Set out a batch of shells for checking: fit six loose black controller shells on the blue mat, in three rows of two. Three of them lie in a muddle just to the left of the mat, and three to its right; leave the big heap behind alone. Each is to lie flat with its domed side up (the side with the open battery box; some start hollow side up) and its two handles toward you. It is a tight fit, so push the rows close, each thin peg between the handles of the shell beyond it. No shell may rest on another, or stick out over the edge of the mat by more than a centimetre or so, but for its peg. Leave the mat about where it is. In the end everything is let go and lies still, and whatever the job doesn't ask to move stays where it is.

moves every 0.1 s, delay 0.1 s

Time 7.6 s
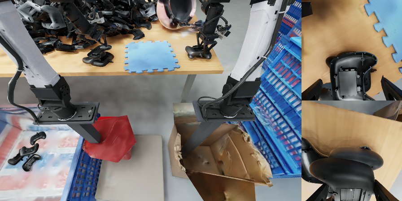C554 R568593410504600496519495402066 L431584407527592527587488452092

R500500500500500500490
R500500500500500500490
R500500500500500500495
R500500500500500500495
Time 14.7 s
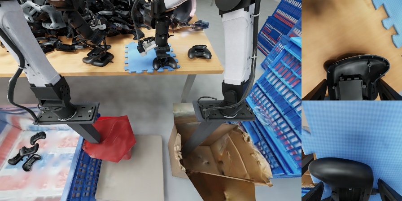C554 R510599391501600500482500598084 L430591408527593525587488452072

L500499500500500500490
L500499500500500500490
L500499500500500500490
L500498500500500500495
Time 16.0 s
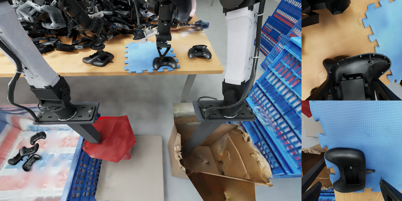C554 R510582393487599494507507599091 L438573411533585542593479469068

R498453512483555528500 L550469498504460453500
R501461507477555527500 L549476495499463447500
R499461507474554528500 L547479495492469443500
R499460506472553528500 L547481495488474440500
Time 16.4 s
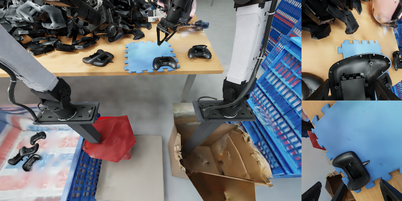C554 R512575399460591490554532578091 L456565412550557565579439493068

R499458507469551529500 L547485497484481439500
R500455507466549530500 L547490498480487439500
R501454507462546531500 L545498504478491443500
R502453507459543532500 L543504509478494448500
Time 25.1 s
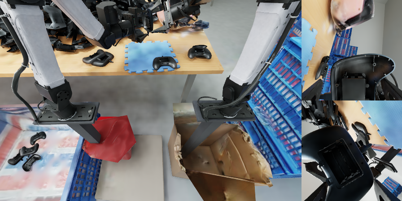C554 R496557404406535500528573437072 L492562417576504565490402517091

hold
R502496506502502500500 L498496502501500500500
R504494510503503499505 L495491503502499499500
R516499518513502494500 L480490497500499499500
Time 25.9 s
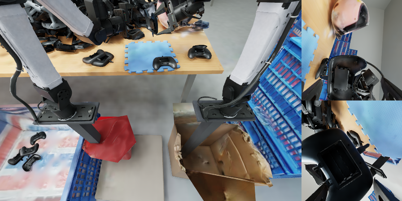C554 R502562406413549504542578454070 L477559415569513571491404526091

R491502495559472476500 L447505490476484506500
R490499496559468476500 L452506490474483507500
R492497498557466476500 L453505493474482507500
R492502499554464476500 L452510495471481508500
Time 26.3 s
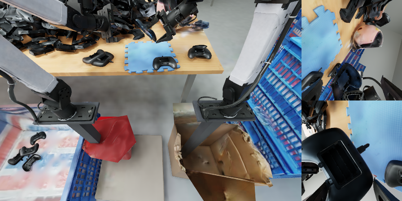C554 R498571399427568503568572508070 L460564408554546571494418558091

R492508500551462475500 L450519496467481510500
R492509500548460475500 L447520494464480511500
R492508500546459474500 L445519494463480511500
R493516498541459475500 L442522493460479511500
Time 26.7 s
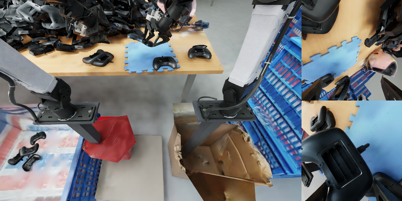C554 R494577393443582509567539563070 L443569402532580551488450586091

R494525496536459475500 L440524492457479511500
R496531496528466479500 L441529491457482511500
R497534496521472484500 L443533491459486510500
R500527497512482491500 L451539493466489507500
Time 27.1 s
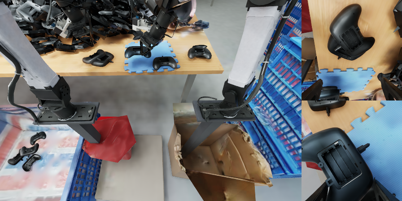C554 R490586389457589514541505591070 L424574396515599508472496596091

R500518497505489497500 L458543494472492505500
R500509501502495500500 L484539494481497501500
R500505502 L505534493488501497500
R499503500 L510524494493502496500
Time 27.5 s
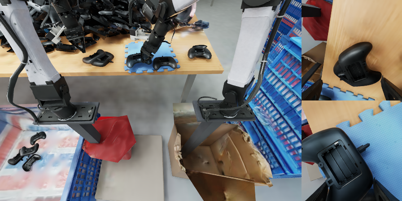C554 R491591388458590514533501594070 L415584395511599488465515592091

R498503498 L509521493494502496500
R498501499 L506521491493501497500
L506521491493501497500
L506520491493501497500
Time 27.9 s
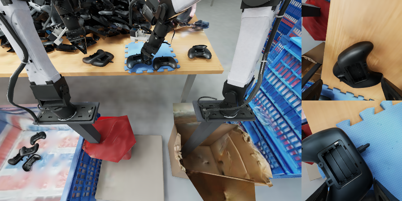C554 R491592388458590514533501595070 L416585396512599489465515593091

L505519491493501497500
L505518491493501497500
L505518492493501497500
L505518492493501497500
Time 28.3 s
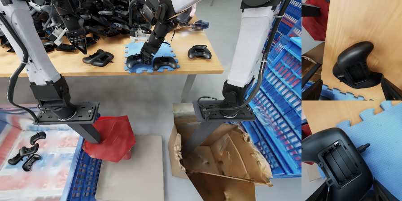C554 R491592388458590514532500595070 L416585396512599489465515593091

L505518492494501497500
L505518492494501497500
L505518491493501497500
L505517491493501497500
L505517492493501497500
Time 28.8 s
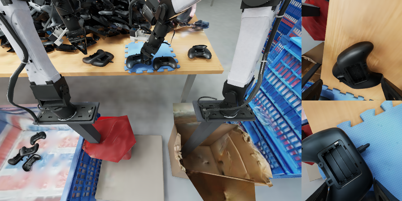C554 R490592388458590514532501595070 L416586396512599489466515593091

L505517492494501497500
L505517492494501497500
L505517492493501497500
L505517492493501497500
L505517493494501497500
L505517493494501497500
L505517492494501497500
L505517492493501497500
L505517492493501497500
L505517493494501497500
L505517493494501497500
L505517492494501498500
L505517492493501498500
L505517492493501497500
L504516492494501497500
L504516493494501498500
R502496504502507502500 L501520489492502500500
R504491507504515503500 L498524486490502502500
R507502506502517501500 L497533485490503503500
R508508507502518499500 L496542485490503504500
R504507504501510501500 L502545485490502500500
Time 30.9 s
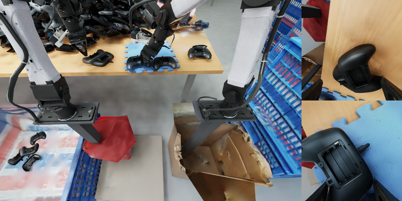C554 R491596388458589518542501591070 L415590395510599487466516593091

R500506499500503502500 L507544485491501496500
R499504499 L508537485492501495500
R499504499 L508530485492501496500
R500503500 L506524486492501496500
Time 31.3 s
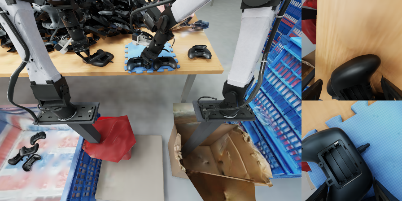C554 R491598388457588520544500590070 L415597394510598486466517593091

R500503499 L506522487493501497500
L504513493496501498500
L502503498499500499500
L502503498
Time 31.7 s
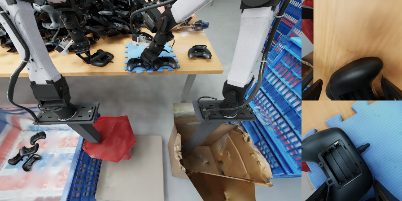C554 R491598388457588520544501590070 L416598394510598486466517593091

L502503498
L502503498
L503503498
L503503498
L503503498
L503503498
L503503498
L502503498
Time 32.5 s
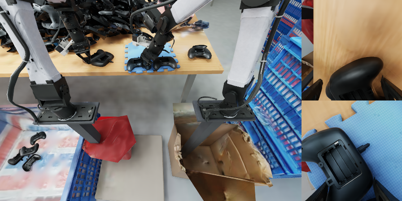C554 R491599388457588520544501590070 L416598394511598486466517593091

L502503498
L502503498
L501503498
L501503498
L501503498
L501503498
L501503498
L501503498
L501503498
L501503498
L500503498
L500503498
L500503498
L500503498
L500503498
L500503498
R500500500500500500520 L500503498499500500495
R500500500500500500520 L500503498499500500495
R500500500500500500511 L500503498499500500490
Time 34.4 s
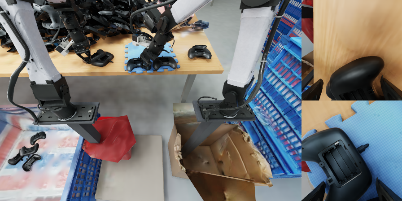C554 R491599388457588520544501590088 L416598394511598486466517593087

L500502499499500500490
L500502499499500500490
L500502499499500501490
L500502499499500501490
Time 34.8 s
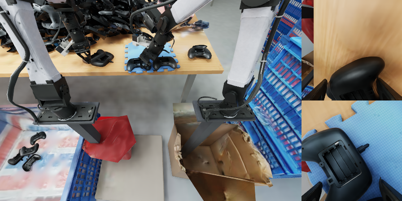C554 R491599388457588520544501590088 L416598394511598486466517593072

L500502499499500500490
L500502499499500500490
L500502499499500500490
L500502499499500501495
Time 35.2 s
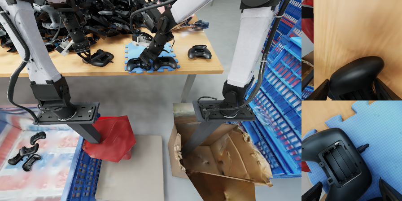C554 R491599388457588520544501590088 L416598394511598486466517593069

L500502499499500501495
R501493507502502500500 L500496502501500501495
R502485513503504501500 L500490506503500500505
R506465517503509501500 L502472507505506500500
R509446520503514501500 L504453508506511500500
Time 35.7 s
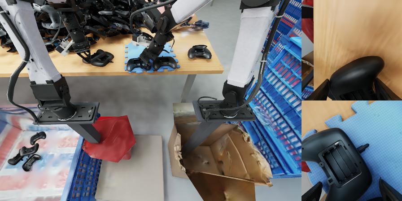C554 R491599387459589518545502589088 L416598393511598484467519593069

R518430526502526502500 L512442514511525499500
R526419532502536503500 L519439519515537497500
R541431535500548503500 L528457519514550496500
R550448535498557502500 L533476517512558495500
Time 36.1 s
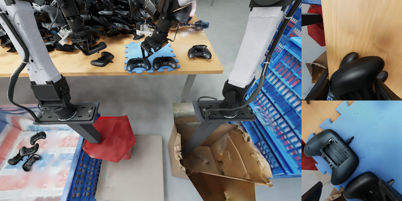C554 R499583391468592523568505573088 L422584396510599487498514599069

R558471533495562499500 L534486517512562496500
R560484533494565497500 L534489518512564497500
R560484533498566498500 L533492519511565498500
R560485533501567497500 L532494519511566499500
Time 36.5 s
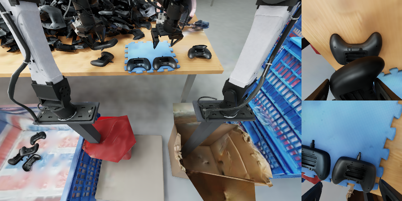C554 R516579398489596525598506520088 L435581399509599491558503581069

R562487531503567496500 L531494519511566500500
R563488532505567496500 L531493520512567500500
R565489531508567495500 L532492521512567500500
R566489530510567493500 L534492521512567500500
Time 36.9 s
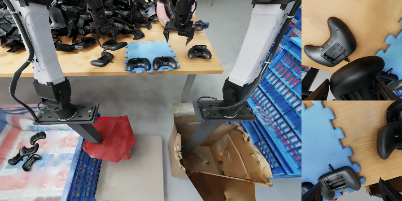C554 R534579404511597522590500457088 L447581403507600494596495528069

R565493529512564492500 L534493519511567500500
R563497528513561491500 L534493517510567501500
R558510521511551491500 L534493517510567501500
R553521515509543490500 L535492517511567501500
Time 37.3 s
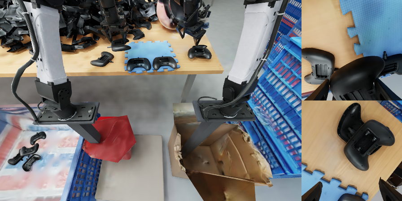C554 R552582411529594515549498413088 L460581407507600498592492462069

R528519507505524494500 L533492517511567502500
R506516501501509498500 L532492517511567503500
R500509498 L537493515510567501500
R501506499 L542494512509568498500
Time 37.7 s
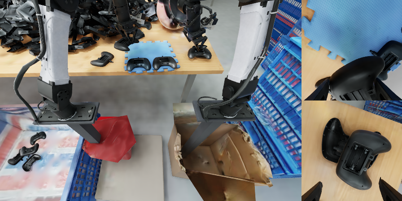C554 R556588413533594511533499405088 L472580411508600502548498413069

R503505499 L542498512509566498500
R504504499 L541502511509564498500
R504503499 L535509510507553499500
R504502499 L531515508506543499500
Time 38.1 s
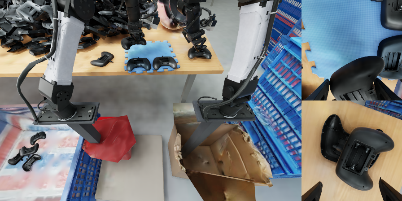C554 R556589413533594511533500406088 L484582415510599504488505401069

R504501499 L518518503502527500500
R504501499 L508518498499515501500
R504501499 L504511499499507500500
R504501499 L503508499499504499500
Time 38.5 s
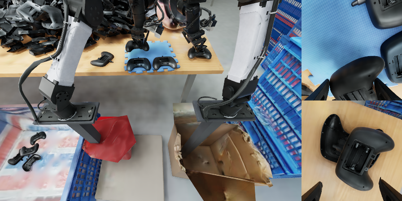C554 R556589413533594511533499405088 L488588414509600501467504406069

R504501499 L502508499
R504501500 L502507498
R504500500 L502505499
R504500500 L502503499
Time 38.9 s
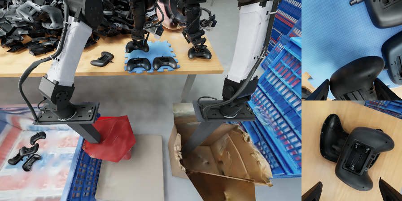C554 R556590413533594511533499405088 L488590414509600501465504406069

R504499500 L502502499
R504499500 L503502499
R504499500 L503502499
R504499500 L503502499
R504499500 L503502499
R504499500 L503503499
R504499500 L502502499
R503500500 L502501500
R502500500
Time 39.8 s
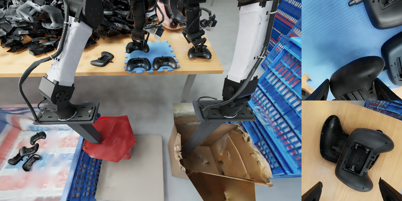C554 R557589413534593511532499405088 L488590414509600500465503406069

hold
hold
hold
hold
hold
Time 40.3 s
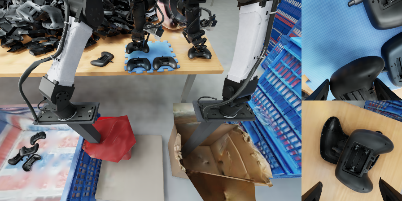C554 R557590413535593511532499405088 L488591414509600500465503406069

hold
L501498501
R503499501502500498500 L501494500502500499500
R505498502504500497500 L502490499504501497500
R506505502504500496500 L502496498503501497500
R505511503503500496500 L500500494
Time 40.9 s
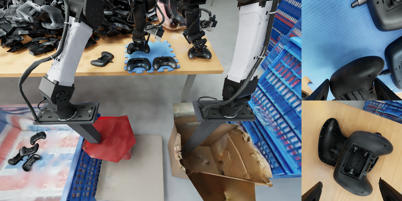C554 R558591413537592512532499405088 L489594414510599500464504407069

R499515500501500500500 L499505495501500499500
R494518498499500503500 L498512495499500500500
R494516497499500504500 L498507495
R494512498499500504500 L499503497
